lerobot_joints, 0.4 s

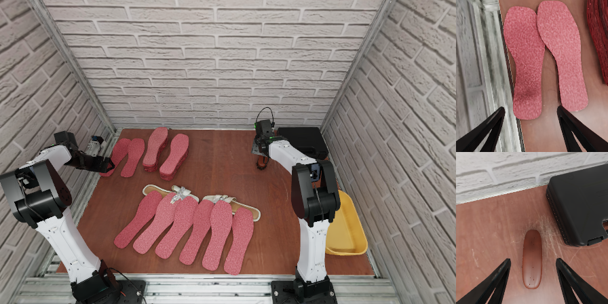R joints 13 122 94 -25 18 22, 540 -235 95, 61 -18 -78, -26 -96 1, 71. L joints 28 127 98 -39 18 35, 471 500 52, 45 -10 -89, -18 -98 2, 78. Camera -52 -57 802, 63 -1 -78, 0 -100 1
{"right_j1.pos": 12.9, "right_j2.pos": 122.2, "right_j3.pos": 93.7, "right_j4.pos": -25.4, "right_j5.pos": 18.0, "right_j6.pos": 22.0, "right_grip.pos": 76, "left_j1.pos": 28.4, "left_j2.pos": 127.1, "left_j3.pos": 98.0, "left_j4.pos": -39.0, "left_j5.pos": 17.6, "left_j6.pos": 34.9, "left_grip.pos": 84}

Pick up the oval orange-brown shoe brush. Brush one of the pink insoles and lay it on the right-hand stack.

{"right_j1.pos": 13.9, "right_j2.pos": 123.1, "right_j3.pos": 88.7, "right_j4.pos": -20.0, "right_j5.pos": 19.5, "right_j6.pos": 24.1, "right_grip.pos": 75, "left_j1.pos": 29.4, "left_j2.pos": 129.6, "left_j3.pos": 94.2, "left_j4.pos": -31.8, "left_j5.pos": 18.3, "left_j6.pos": 35.7, "left_grip.pos": 83}
